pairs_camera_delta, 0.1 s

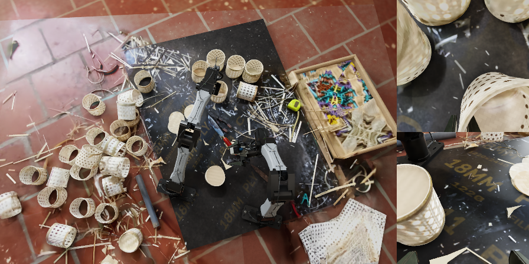R 162 121 1337, -88 22 42, -11 -95 28, 83. L 75 -254 1458, 16 -21 96, 94 32 -9, 11. Camera 1423, 0 -26 -96

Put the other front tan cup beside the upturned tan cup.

R: grip=-1 | L: position x=+0 y=+0 z=+0 rotation rx=-0.1 ry=+0.2 rz=-0.1 grip=-11
